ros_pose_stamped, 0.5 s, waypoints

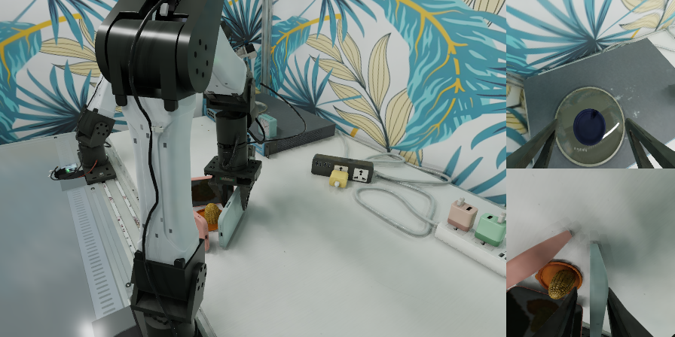R 209 -114 49, 1 -2 -100, 67 -74 2, 38. L 554 404 144, 65 -29 -70, -41 -91 0, 89. Camera -59 -598 432, 48 74 -48, 84 -54 0
right_pose: {position: {x: 0.2091, y: -0.1143, z: 0.0485}, orientation: {x: 0.934, y: 0.358, z: 0.001, w: 0.010}}
right_gripper: {position: 0.0383}
left_pose: {position: {x: 0.5537, y: 0.4041, z: 0.1436}, orientation: {x: 0.901, y: -0.192, z: 0.379, w: 0.082}}
left_gripper: {position: 0.0888}

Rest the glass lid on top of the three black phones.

right_pose: {position: {x: 0.2089, y: -0.1150, z: 0.0529}, orientation: {x: 0.934, y: 0.356, z: 0.004, w: 0.006}}
left_pose: {position: {x: 0.5566, y: 0.4064, z: 0.1121}, orientation: {x: 0.902, y: -0.191, z: 0.377, w: 0.084}}
left_gripper: {position: 0.0881}
